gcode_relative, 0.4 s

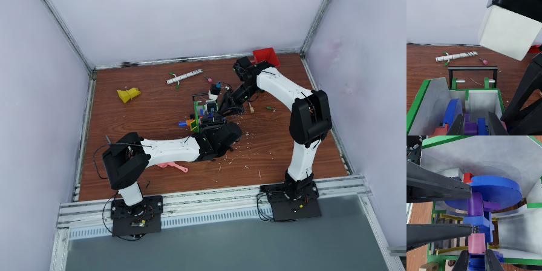R 296 -53 156, -20 68 -70, 97 3 -25, 14. L 282 -9 182, 96 4 -28, 4 -100 0, 21. Camera -199 45 936, 46 -2 -89, -9 -100 -2

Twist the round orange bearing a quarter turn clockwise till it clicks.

T1 G91 G1 X-0.6 Y0.6 Z0.5 A0.2 B-0.1 C0.0 S29.0
T2 G91 G1 X0.0 Y0.0 Z0.0 A0.0 B0.0 C0.0 S21.4
